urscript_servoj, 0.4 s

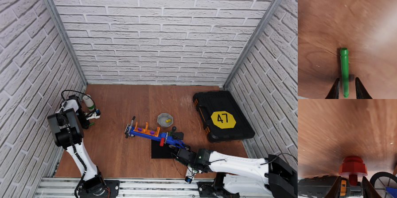R joints 63 68 32 -53 31 -91, 149 -204 44, 45 -22 -87, 44 90 0, 33. L joints 25 118 85 -57 0 80, 347 469 20, -1 0 -100, -82 -57 0, 24. Camera -115 66 891, 63 -1 -78, 1 -100 2
servoj([1.1070, 1.1853, 0.5529, -0.9165, 0.5328, -1.5919]) # right
rq_move(165) # right
servoj([0.4447, 2.0663, 1.4865, -0.9907, -0.0060, 1.3979]) # left
rq_move(189) # left

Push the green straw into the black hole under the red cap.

servoj([1.0854, 1.1970, 0.5546, -0.8969, 0.5335, -1.6099]) # right
rq_move(255) # right
servoj([0.4449, 2.0825, 1.4836, -0.9703, -0.0061, 1.3894]) # left
rq_move(255) # left
